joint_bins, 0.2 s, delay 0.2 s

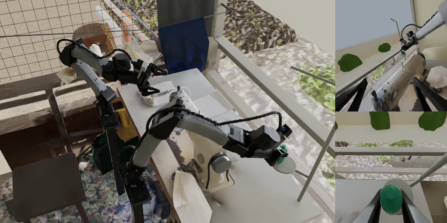R joints -31 114 91 -10 -29 -16, 525 -450 217, 88 4 -46, 4 -100 -2, 38. L joints -53 43 27 22 -9 19, 213 -9 324, 72 -69 9, -64 -70 -31, 93. Camera -159 -1008 1100, 28 69 -66, 93 -37 0

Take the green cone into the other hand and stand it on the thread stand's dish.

128 131 126 135 129 129 89 128 128 128 128 128 128 255
